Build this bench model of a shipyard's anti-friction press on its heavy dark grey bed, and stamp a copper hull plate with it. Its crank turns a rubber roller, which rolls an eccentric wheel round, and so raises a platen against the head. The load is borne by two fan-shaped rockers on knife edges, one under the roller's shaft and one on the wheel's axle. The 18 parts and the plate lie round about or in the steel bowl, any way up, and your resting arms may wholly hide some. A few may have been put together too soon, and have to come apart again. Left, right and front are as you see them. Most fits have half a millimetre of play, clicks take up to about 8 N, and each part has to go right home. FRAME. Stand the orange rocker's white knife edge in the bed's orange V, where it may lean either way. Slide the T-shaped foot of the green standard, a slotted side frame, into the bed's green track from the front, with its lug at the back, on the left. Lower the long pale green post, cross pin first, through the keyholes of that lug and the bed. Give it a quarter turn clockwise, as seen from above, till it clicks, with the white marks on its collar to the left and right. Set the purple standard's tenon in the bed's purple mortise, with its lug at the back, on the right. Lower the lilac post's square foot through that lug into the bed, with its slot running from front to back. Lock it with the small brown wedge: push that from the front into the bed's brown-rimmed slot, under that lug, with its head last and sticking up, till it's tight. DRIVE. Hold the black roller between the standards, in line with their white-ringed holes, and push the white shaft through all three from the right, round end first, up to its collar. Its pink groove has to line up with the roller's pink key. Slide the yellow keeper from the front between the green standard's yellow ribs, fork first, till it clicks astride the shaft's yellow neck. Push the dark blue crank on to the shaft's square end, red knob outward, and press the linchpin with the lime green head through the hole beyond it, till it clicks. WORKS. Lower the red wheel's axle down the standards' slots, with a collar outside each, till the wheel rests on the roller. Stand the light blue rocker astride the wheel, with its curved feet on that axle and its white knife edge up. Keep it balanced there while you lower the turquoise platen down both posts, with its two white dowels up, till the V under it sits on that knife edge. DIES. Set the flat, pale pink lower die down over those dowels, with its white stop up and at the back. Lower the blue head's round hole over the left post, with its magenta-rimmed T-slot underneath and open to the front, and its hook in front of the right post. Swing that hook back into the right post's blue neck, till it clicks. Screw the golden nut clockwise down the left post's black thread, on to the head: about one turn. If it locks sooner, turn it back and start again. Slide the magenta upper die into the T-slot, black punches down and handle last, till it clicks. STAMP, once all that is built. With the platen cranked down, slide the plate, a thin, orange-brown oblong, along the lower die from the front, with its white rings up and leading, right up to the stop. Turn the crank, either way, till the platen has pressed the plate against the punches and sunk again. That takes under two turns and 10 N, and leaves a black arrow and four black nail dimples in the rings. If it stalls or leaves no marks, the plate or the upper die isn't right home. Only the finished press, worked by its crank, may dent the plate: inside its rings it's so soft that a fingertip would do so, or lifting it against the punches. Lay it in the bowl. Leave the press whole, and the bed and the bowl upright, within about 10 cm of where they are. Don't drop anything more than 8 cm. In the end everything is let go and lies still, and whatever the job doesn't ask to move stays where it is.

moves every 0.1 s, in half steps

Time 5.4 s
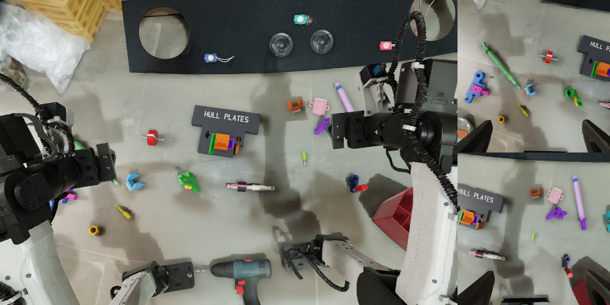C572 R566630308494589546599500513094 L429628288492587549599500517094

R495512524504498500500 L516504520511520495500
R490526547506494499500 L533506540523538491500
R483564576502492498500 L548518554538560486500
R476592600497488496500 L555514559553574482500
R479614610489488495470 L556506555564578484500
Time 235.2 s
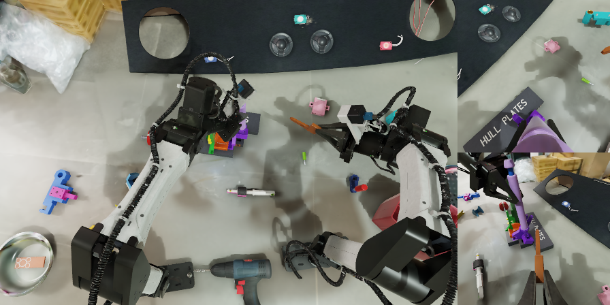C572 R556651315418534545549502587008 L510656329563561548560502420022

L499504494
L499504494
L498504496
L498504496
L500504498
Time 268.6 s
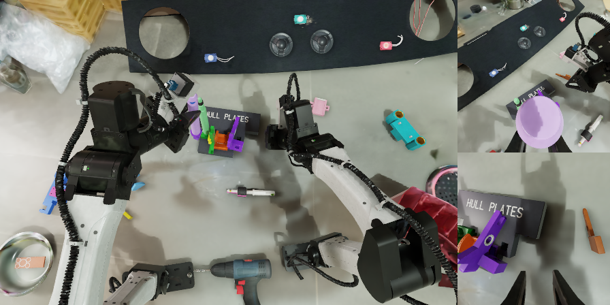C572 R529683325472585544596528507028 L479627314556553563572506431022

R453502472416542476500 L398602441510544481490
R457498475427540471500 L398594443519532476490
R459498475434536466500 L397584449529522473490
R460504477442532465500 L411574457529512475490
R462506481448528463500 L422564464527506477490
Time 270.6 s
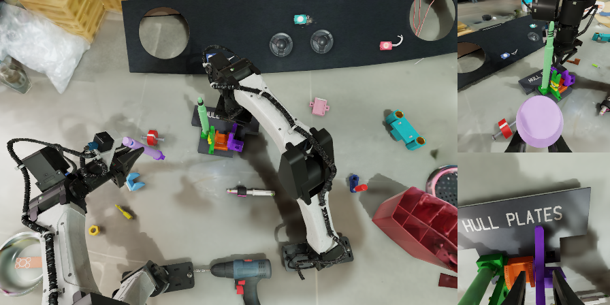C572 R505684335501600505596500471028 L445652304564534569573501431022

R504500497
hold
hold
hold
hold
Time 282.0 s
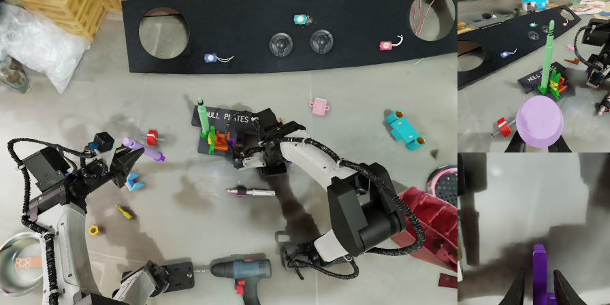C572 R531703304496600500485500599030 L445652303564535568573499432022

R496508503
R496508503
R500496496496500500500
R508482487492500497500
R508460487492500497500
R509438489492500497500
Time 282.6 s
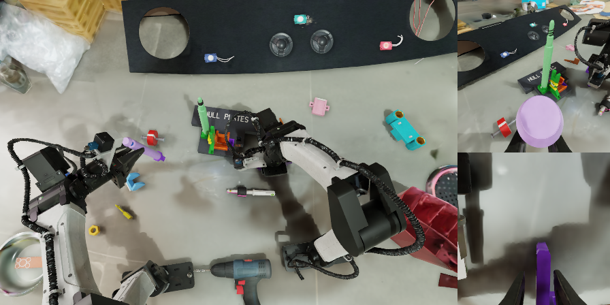C572 R531702303497600498485502599030 L445652303564535568573499432022

R502432502500500500500
R499434510504502502500
R502456502
R504472497
R505480495
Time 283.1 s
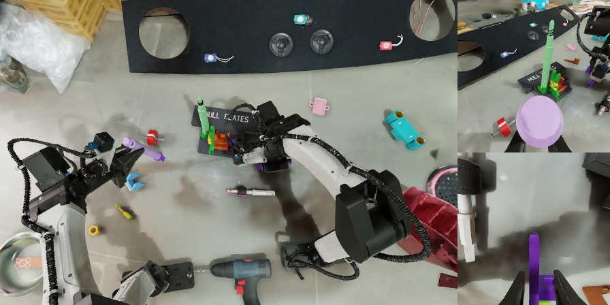C572 R530695305496600500484500599030 L445652303564535568573499432022

R504480497
R504482498
R502480498
R502484498
R502488498
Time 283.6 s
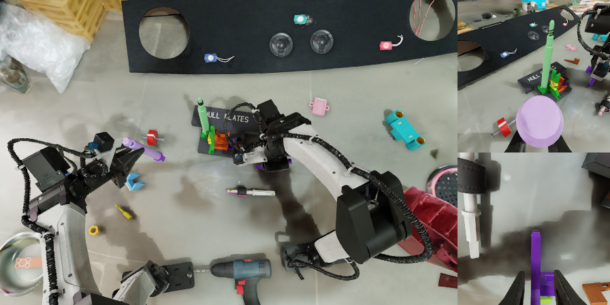C572 R530693304496600499484500599030 L445652303564535568573499432022

R502494498
hold
hold
hold
hold
R511494493498506480500
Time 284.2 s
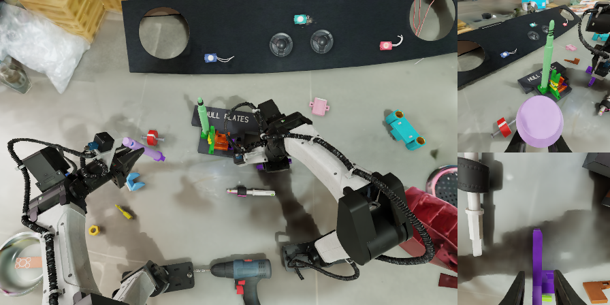C572 R531692304496600498485501599030 L445652303564535568573499432022

R522488485495512459500
R518486488502514436500
R509494489506510418500
R503514492510506419500
R502520496515504425500
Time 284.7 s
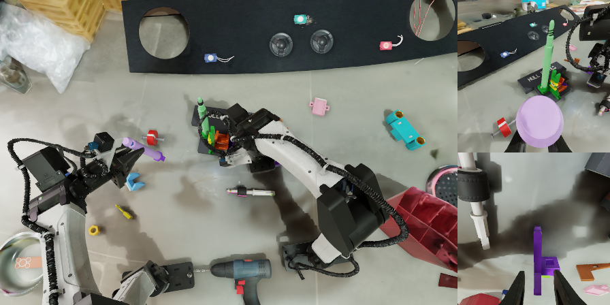C572 R526689303525597502486501599030 L445652303564535568573499432022

R508522497515502443500
R508522499511498457500
R516518502508500469500
R518514504505500476500
R518512504502500480500
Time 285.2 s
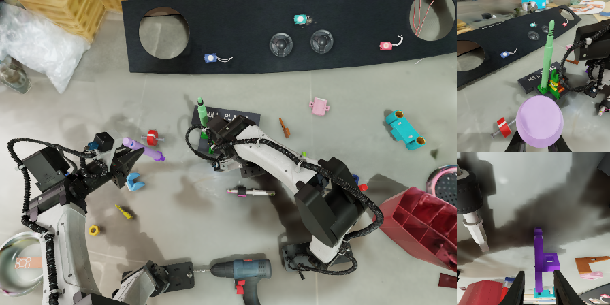C572 R524690302538592506487499599030 L445652303564535568573499432022

R518512502502498482500
R516514502502498482500
R516514502502498482500
R514514500500498484500
R510508499499498488500
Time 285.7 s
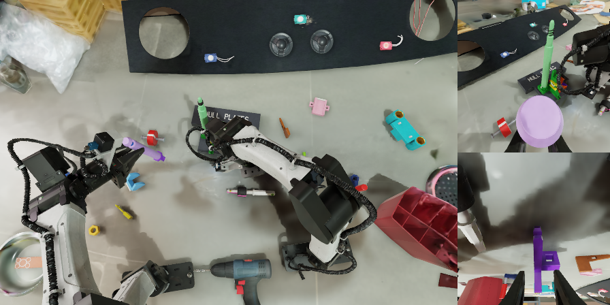C572 R526692303544590507486499599030 L445652303564535568573499432022

R508502499501498494500
R504498498
hold
hold
hold
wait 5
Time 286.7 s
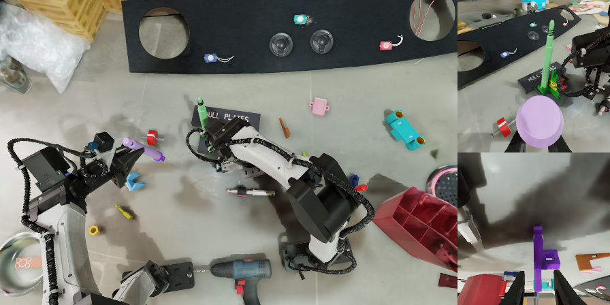C572 R526692303546588508485499599030 L445652303564535568573499432022

hold
hold
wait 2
R503514508502500504500
R506532517503500506500
R510540519505502507500
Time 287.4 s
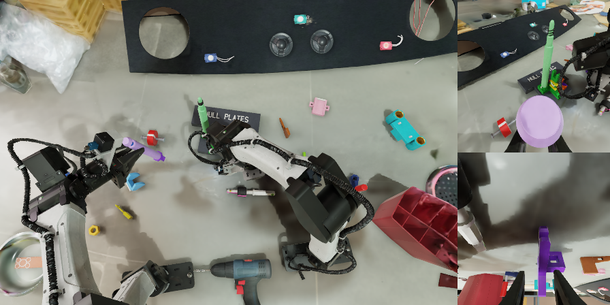C572 R528695301547588506485501599030 L445652303564535568573499432022

R507540523507500507500
R507538525507500507500
R507536525505500507500
R509534523503500504500
R512532518
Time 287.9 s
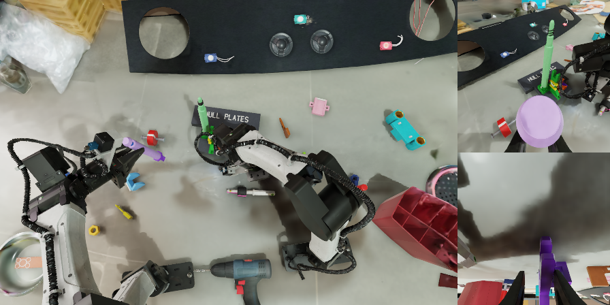C572 R531700302546588506487500599030 L445652303564535568573499432022

R508528515
R504520517
R498512520
R498510520
R498510518
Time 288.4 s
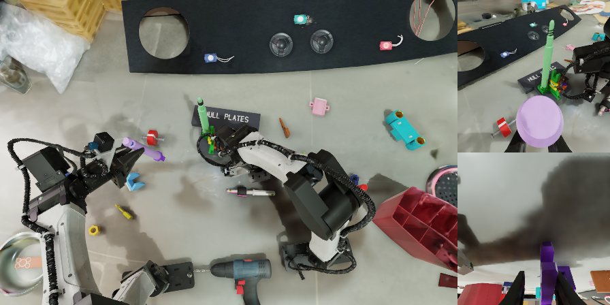C572 R532702302546589506486500599030 L445652303564535568573499432022

R498510518
R498508516
R499508510
R499506506
R502506504
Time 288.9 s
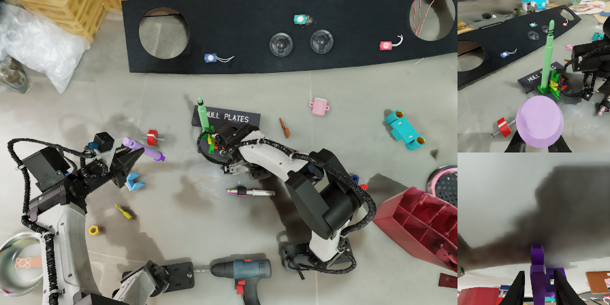C572 R532702304544589508486498599030 L445652303564535568573499432022

R502504500
R502504500
hold
hold
hold
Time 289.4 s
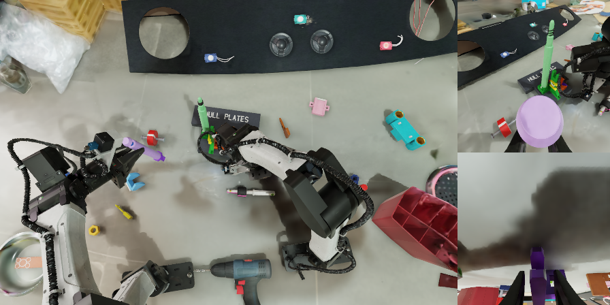C572 R532703304545589508486499599030 L445652303564535568573499432022

hold
hold
R500498500498500498469
R500498500498500498469
R500498500500500498489
R498498500500500500489
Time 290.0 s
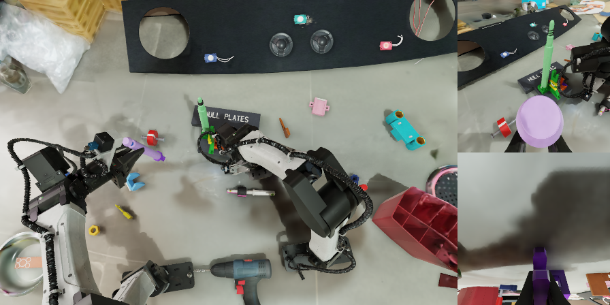C572 R532703304545589508486499599011 L445652303564535568573499432022

R498498500500500500489
R503486494496500498490
R507474489495500495490
R510452487495500495490
R512434485495500495490
R505430493498500500490
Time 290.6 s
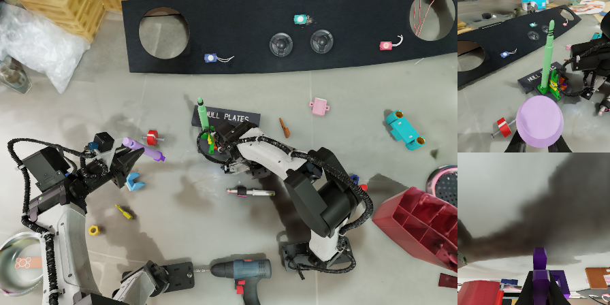C572 R532700304547588506486501599011 L445652303564535568573499432022

R498432500504500502490
R500444498505500505490
R503456494
R505466493
R505470493
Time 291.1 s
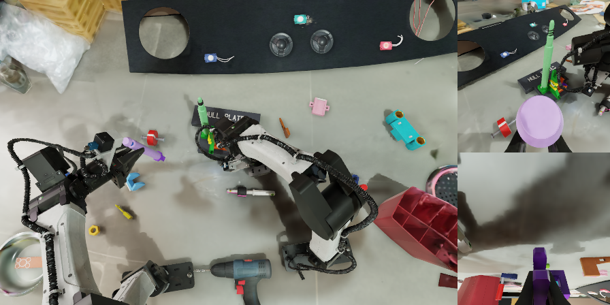C572 R531695305547588506486500599011 L445652303564535568573499432022

R503472494
R503472494
R503474494
R502484496
R502494496
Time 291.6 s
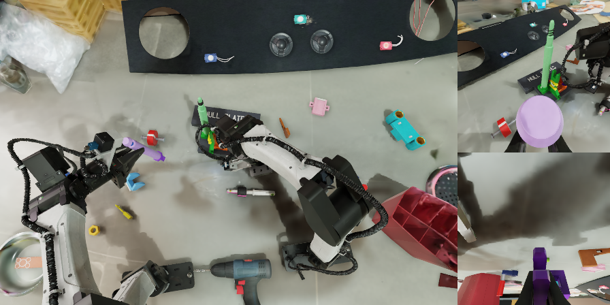C572 R532691304545589508486498599011 L445652303564535568573499432022

hold
hold
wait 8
R495490505518506504490
R491476511535510508490
R478458517560518519490
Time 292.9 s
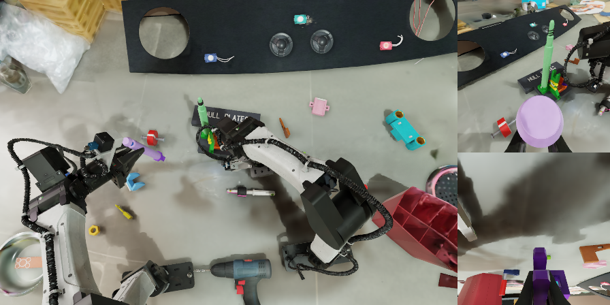C572 R532690303545589512488493599011 L445652303564535568573499432022

R461442525579520530490
R449442534586524541490
R445448542587528547490
R444456546584532553490
R442460547584534557490
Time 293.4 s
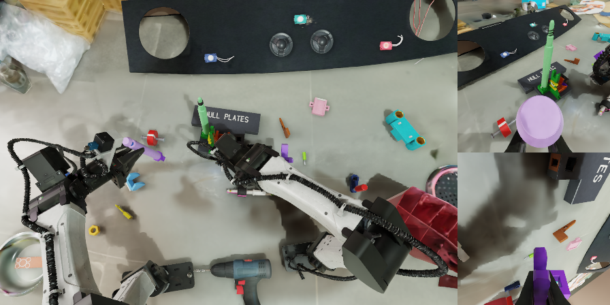C572 R526681304530584546504451587011 L445652303564535568573499432022

R440458547581536562490
R440452549580536568490
R439448551578538574490
R440446549577538580490
R440444549574538584490
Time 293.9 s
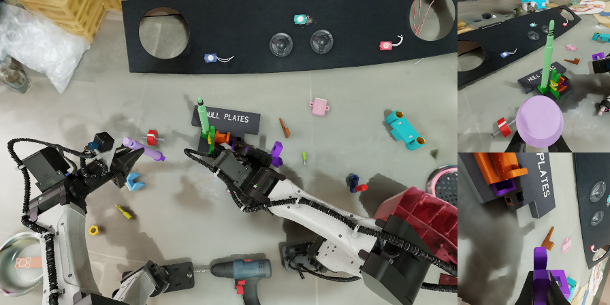C572 R520678308517569571537429560011 L445652303564535568573499432022

R440442547572538587490
R442438547569538591490
R444436546567538595490
R446434544567538597490
R449436542565538599490
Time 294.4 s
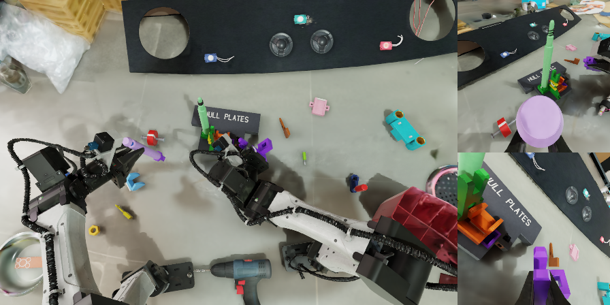C572 R513674312508548587573438528011 L445652303564535568573499432022

R451442542560536600490
R453454541556536600490
R457462541553536597490
R459466539553534597490
R467476540548532586490
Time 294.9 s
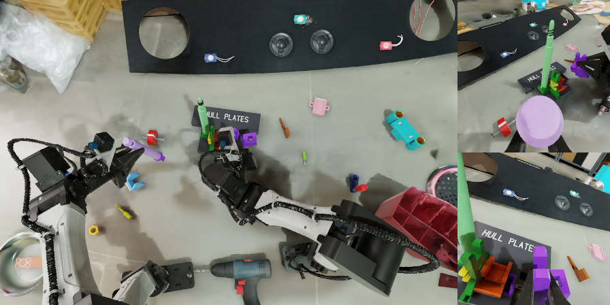C572 R506673319509528595596472500011 L445652303564535568573499432022

R475482541543530580490
R483492536535524563490
R486494531528520550490
R487496523523514539490
R488500519518510530490
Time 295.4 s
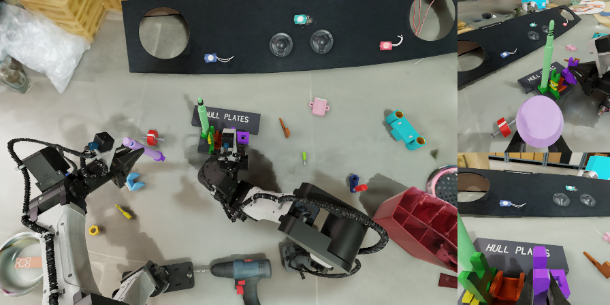C572 R504679322513521597599490489011 L445652303564535568573499432022

R486496516515508524490
R484494512514506520490
R484486512513506522490
R484480512513504522490
R486480512513504522490
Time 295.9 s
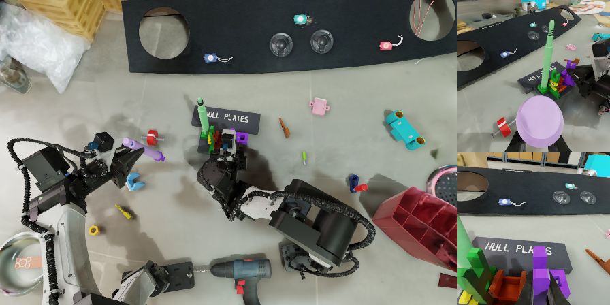C572 R503681323514521597599491488011 L445652303564535568573499432022

R487480510514504520490
R487480510514504520490
R489482511512504520490
R491480509512504518490
R493482507510502515490
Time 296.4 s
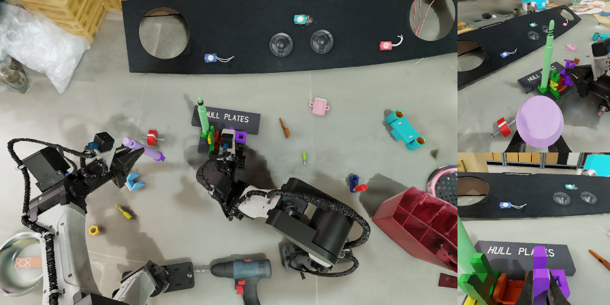C572 R502680323514519597599495486011 L445652303564535568573499432022

R493484505508502513490
R496488503505500509490
R496492502503500506490
hold
hold
